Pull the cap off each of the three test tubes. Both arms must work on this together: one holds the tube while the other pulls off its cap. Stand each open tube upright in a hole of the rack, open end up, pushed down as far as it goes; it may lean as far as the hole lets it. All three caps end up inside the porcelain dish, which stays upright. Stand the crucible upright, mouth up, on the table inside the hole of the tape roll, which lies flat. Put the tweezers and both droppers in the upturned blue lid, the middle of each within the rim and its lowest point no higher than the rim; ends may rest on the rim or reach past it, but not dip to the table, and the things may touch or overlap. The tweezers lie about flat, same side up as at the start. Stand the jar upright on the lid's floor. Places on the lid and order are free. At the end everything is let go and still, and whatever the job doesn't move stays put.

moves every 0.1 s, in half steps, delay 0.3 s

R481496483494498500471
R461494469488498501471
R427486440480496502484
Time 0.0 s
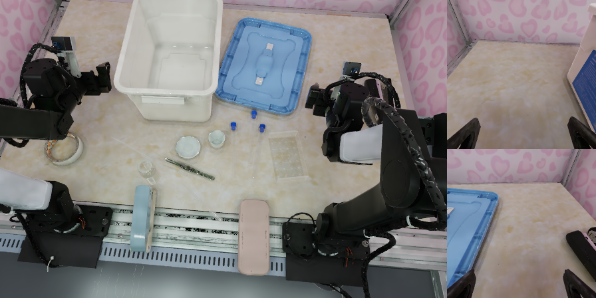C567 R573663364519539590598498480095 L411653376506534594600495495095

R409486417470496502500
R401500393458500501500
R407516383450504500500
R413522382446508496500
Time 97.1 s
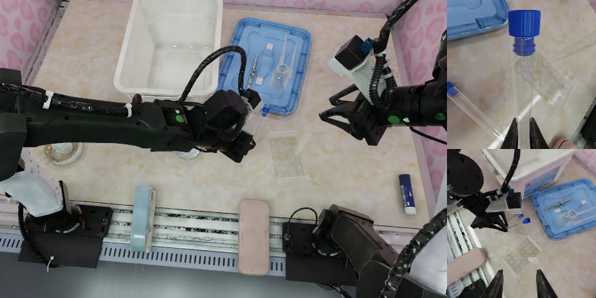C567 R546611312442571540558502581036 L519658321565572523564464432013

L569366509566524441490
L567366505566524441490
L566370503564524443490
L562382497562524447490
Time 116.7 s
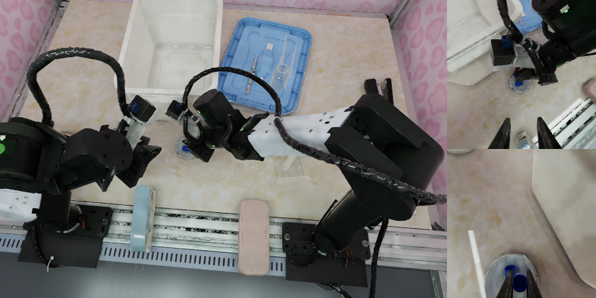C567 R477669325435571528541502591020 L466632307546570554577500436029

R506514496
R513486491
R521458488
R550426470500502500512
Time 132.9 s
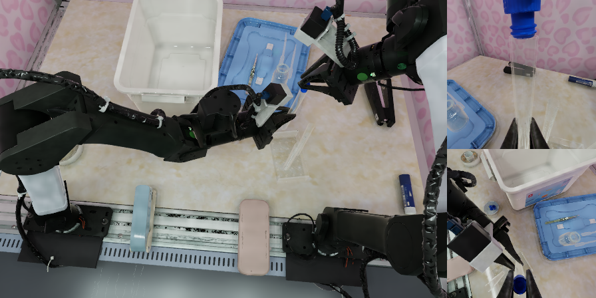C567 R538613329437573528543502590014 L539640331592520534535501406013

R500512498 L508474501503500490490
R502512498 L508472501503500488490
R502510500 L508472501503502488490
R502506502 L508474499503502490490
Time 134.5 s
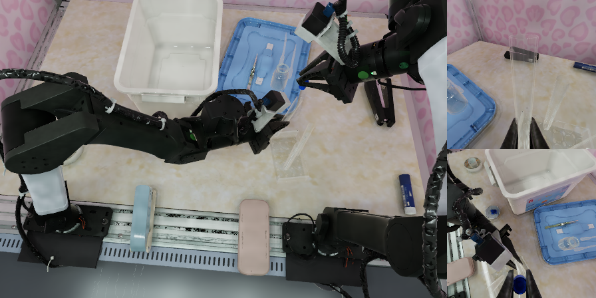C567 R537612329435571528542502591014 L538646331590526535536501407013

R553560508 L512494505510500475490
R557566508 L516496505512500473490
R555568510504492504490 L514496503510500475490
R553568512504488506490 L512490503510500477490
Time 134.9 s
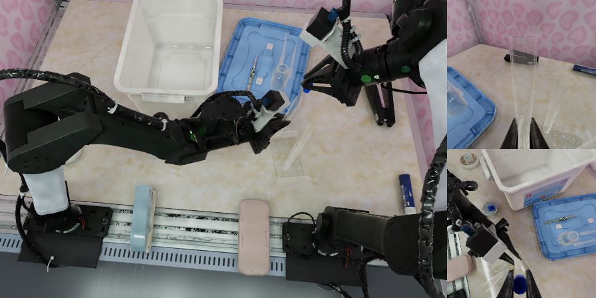C567 R541616329437572529545503589014 L539646331591522535536501407013

R547562510506488506490 L506496504507500481490
R541556511506488506490 L504506502505500488490
R527540506508488505490 L502516500504500494490
R519530507507490508490 L502522498
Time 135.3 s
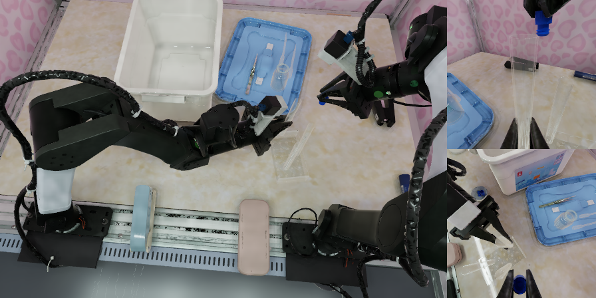C567 R552628330439574529547504588014 L540647332592512536536501407013

R504514504505490508490 L502516498
R496506500503492510490 L500510500
R490500499501494510490 L500504500
R488498497501496510490 L500504500
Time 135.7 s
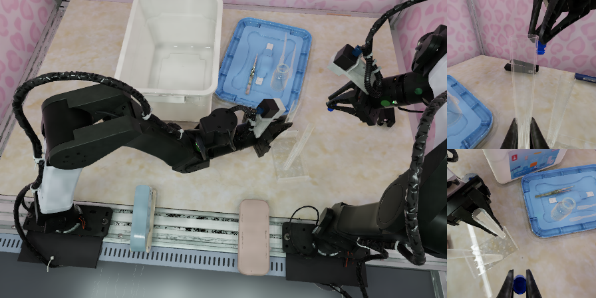C567 R559635331439574529545502589014 L541649332593509536536501407013

R488498497499498510490 L500506498
R488500497499498510490 L500506498
R490500497497498508490 L500508498
R494500496496498506490 L500508500
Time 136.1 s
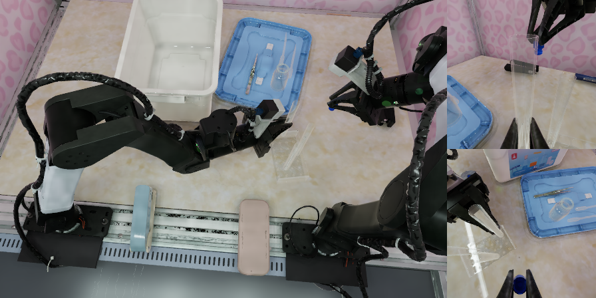C567 R559635332439573530543499590014 L541649332593508536536501407013

R496500496 L500504502
R498498496
R498498496
R500498498
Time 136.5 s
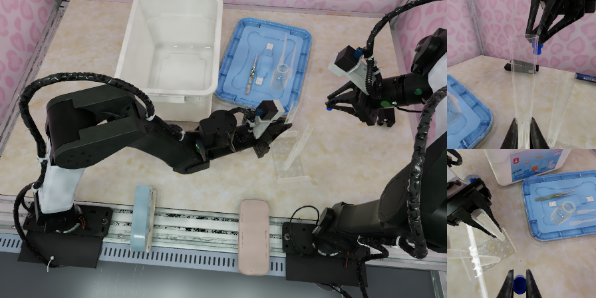C567 R558636332436571529542501591014 L541650332593508536536501407013

hold
hold
hold
hold
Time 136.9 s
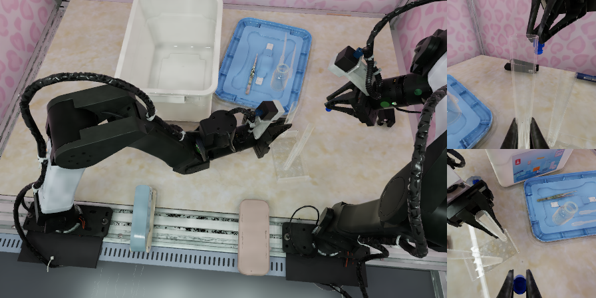C567 R558636332435571528542502591014 L541650332593508536536501407013

L500500498
L500502494
L500502496
hold
L498510500
L498518500
L498528500
L498534500
L498528500
L498516500
L498512500
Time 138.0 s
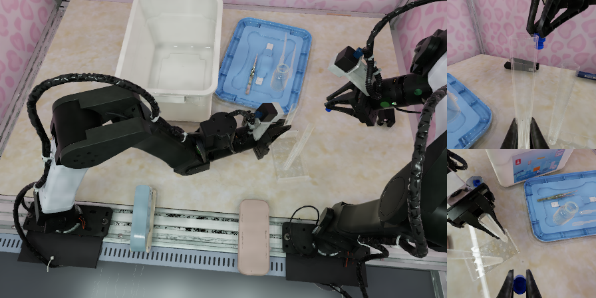C567 R558636332435571528542503591014 L541653332593508536536501407013

L498512500
L498518500
L498522500
L498514500
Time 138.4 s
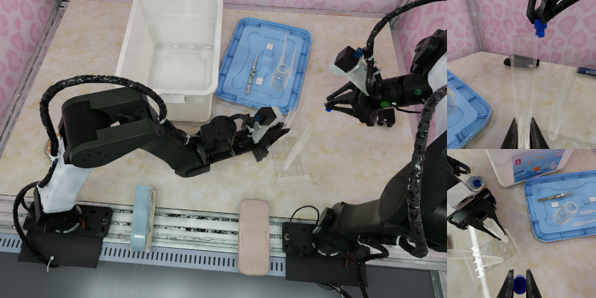C567 R558636332435571528542503591014 L541656332593508536536501407013

L498506500
hold
hold
hold
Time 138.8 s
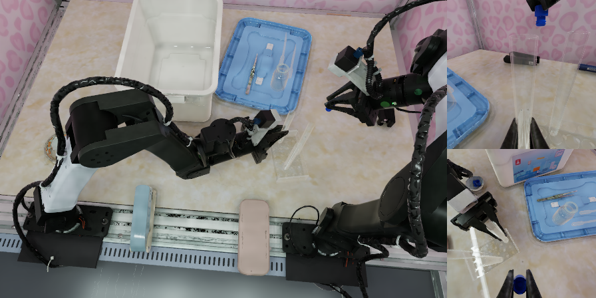C567 R558635332435571528542502591014 L540659332593509536536501407013

L498506500
L498506500
hold
hold
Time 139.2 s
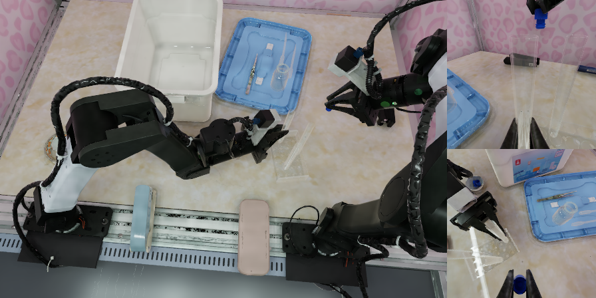C567 R558635332435571528542502591014 L540658332593508536536501407013

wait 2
L500500500498500500518
L500500500498500500518
L500500500498500500515
hold
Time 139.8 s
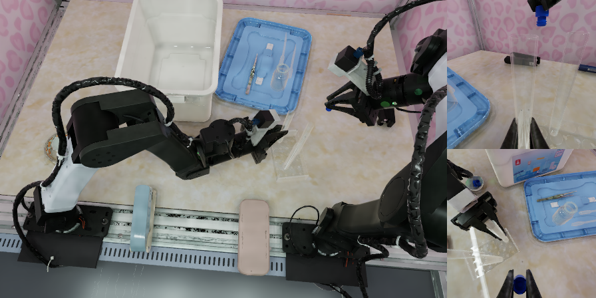C567 R558635332435571528542502591014 L540659332593508537537501407014

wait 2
L479494490
L456490481
L422472472498500502500
L406432473498498498500
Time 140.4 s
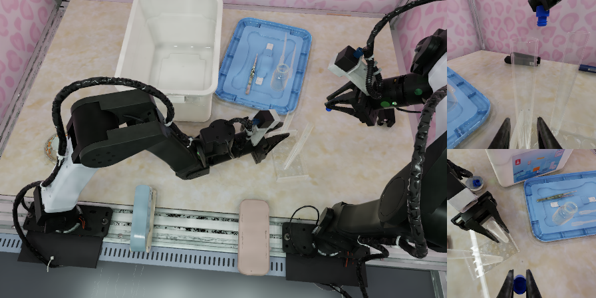C567 R558635332435571528542502591014 L540659332593508537537501407030

L392398478498498498500
L382394485494496504500
L373420486489496517500
L364448483484496527500
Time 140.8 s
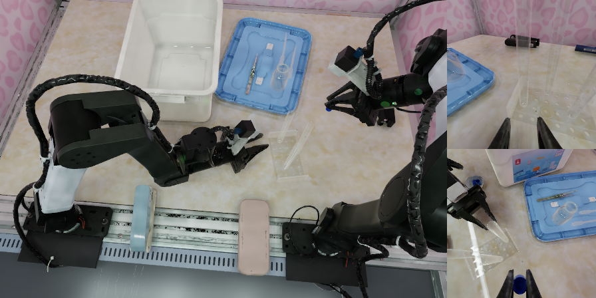C567 R558635332435571528542502591014 L526662326591518536537501407030

R476488502 L365470470479498540500
R452474502502502498490 L362488459474500548500
R412454501504504494490 L363498445470502558500
R384442501504508494490 L360514435465502569500
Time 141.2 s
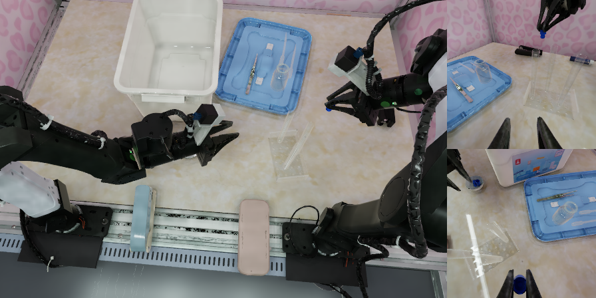C567 R558635332435571528542502591014 L505643324590520540540500409030

R365460499500514496490 L372522432464502573500
R364486505496520498490 L378510431466500573500
R370530508494526500490 L389508437471500564500
R375562514496530500490 L399514444474500558500
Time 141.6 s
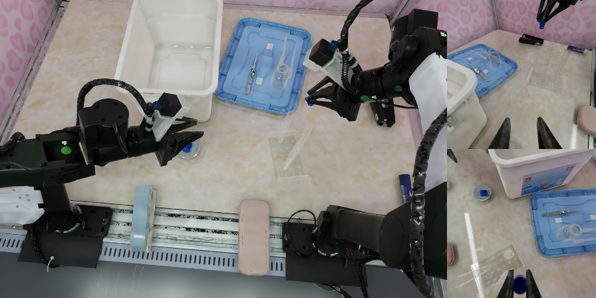C567 R542627330437572529537495593014 L487633318585537539542499409030

R383580517500532504490 L416522454480498548500
R381578521507534508490 L431514465485498535500
R381570523513534515490 L452506478490498523500
R375564522516534523490 L467496487495498512500
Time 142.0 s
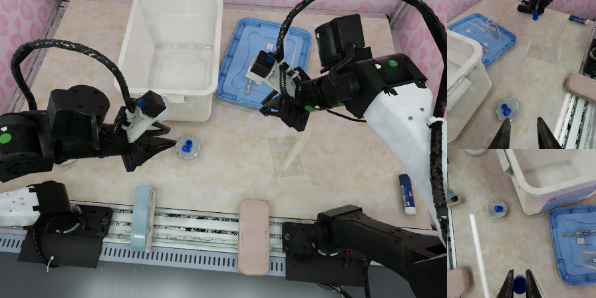C567 R519632324439575525536498593014 L474631310573560533542499409030

R381558519516534527490 L479492492496498506500
R387548517514532531490 L486488495
R401528520517530533490 L490482497
R411514521517528535490 L492480497
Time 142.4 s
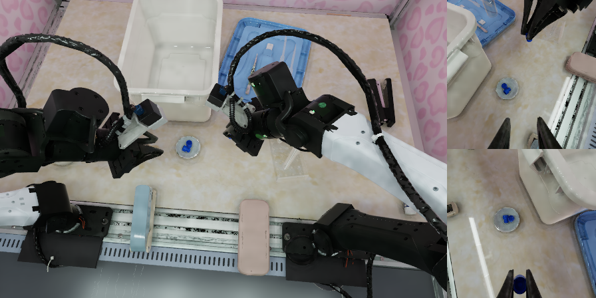C567 R501649318442576528542499591014 L469634307565570529542500409030

R429500522514524531490 L494482498
R445492520512518529490 L496490498
R464484523512514523490
R475484520510510519490
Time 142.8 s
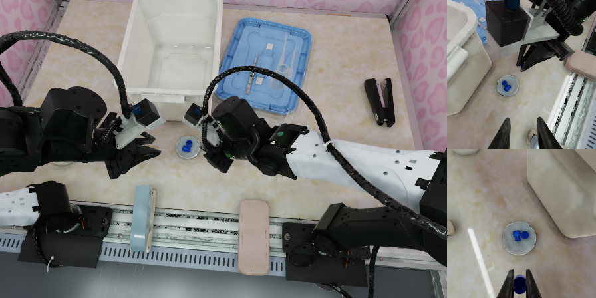C567 R488659316440572534549500587014 L468632307564571529542500409030

R481486514509508513490
R485490509507506511490
R487494507507504510490
R489494507505504508490
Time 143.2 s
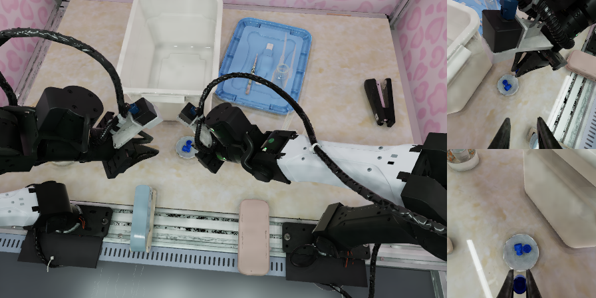C567 R484659318437567539554502584014 L467632307564571530543499410030

R489494507505502508490
R490490507505502508490
R492490505504500506490
R496494502
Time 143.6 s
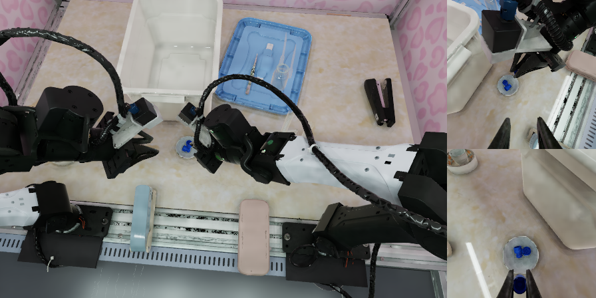C567 R483659318436566541555501583014 L467632307564571530543499409030

R498496500
hold
hold
hold
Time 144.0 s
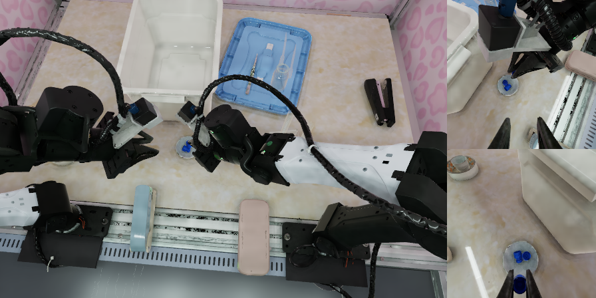C567 R482658319435563542556502583014 L467632307564571529542499409030

R493522513
R484542525
R480558530
R482556527
R486536521504498506490
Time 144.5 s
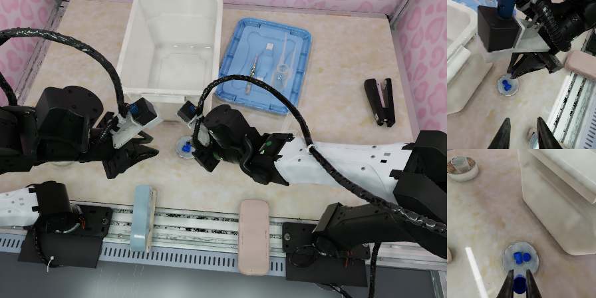C567 R481659319435563542556502583014 L467632307564571529542499409030

R487524515505498508490
R491508509505498508490
R492498507504496506490
R494494506504498504514
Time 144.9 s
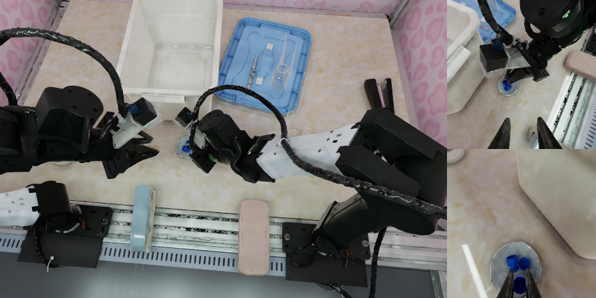C567 R480670322437566542557501582014 L467632307564571529542499409030

R496496504502498504512
R498498502500498502510
R500502502
R502504500
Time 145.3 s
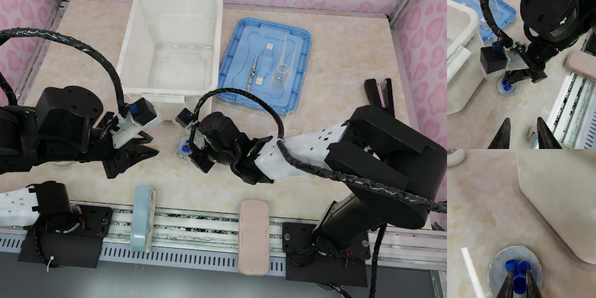C567 R479671323436563543557501582020 L467632307564571530542499409030

hold
R510482493
R517460487
R529432480500498498526
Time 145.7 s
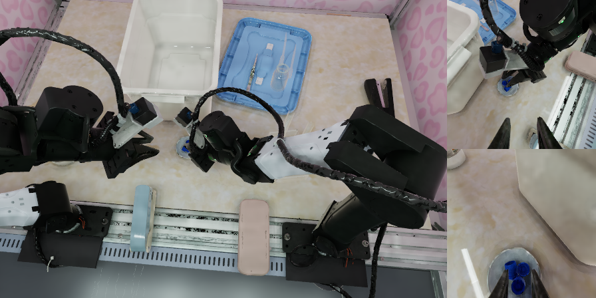C567 R479670323435563543556502583025 L467632307564571530542499409030

R534414473500500498526
R532424469498500496514
R528440468495500492500
R520458472495500492500
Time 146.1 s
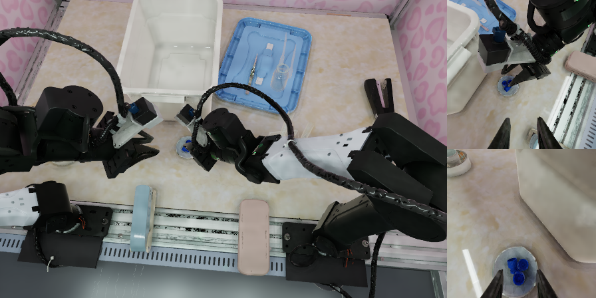C567 R480663322434561543556501583043 L467632307564571530542499409030

R514466477495500492500
R511476485496502494500
R506482494
R502484496
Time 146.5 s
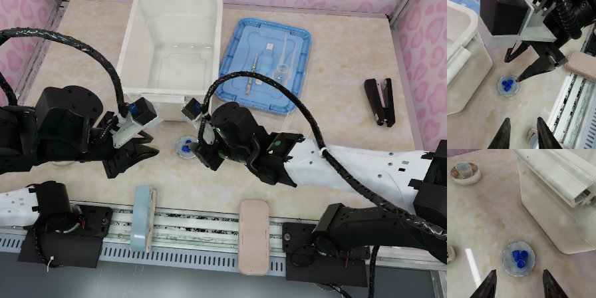C567 R484654318433561543555501584050 L467632307564571530542499409030

R502482498
R500480500
R500478502
R498478502
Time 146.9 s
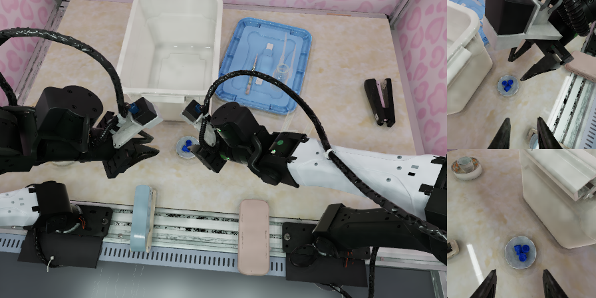C567 R485654317435564541554501584050 L467632307564571530542499409030

R498484502
R500496502
hold
hold
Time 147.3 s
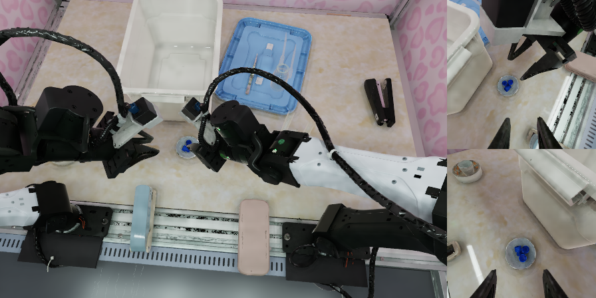C567 R485652317435563542555501583050 L467632307564571530542499409030

hold
hold
hold
hold
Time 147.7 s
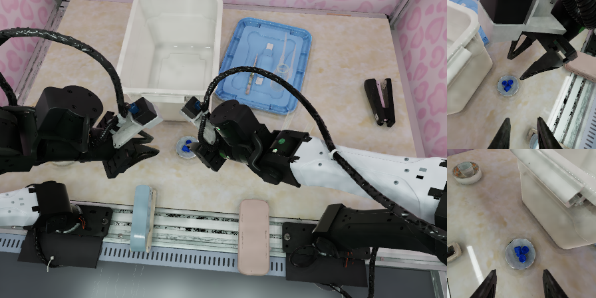C567 R485651317435563543556501583050 L467632307564571530542499409030

hold
hold
hold
hold
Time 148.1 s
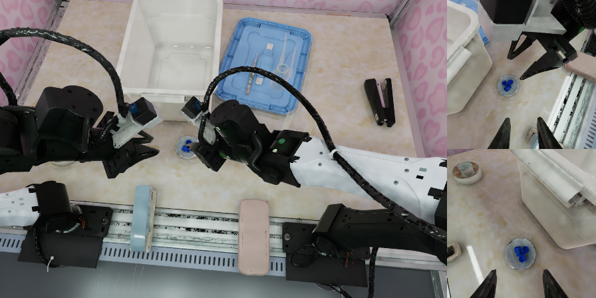C567 R485651317435563543556501583050 L467632307564571530542499409030

hold
hold
hold
hold
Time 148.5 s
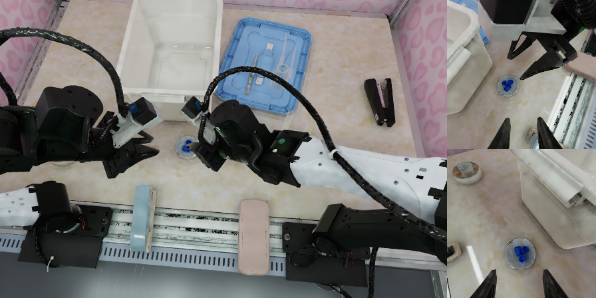C567 R485651317435563543556501583050 L467632307564571530542499409030

done
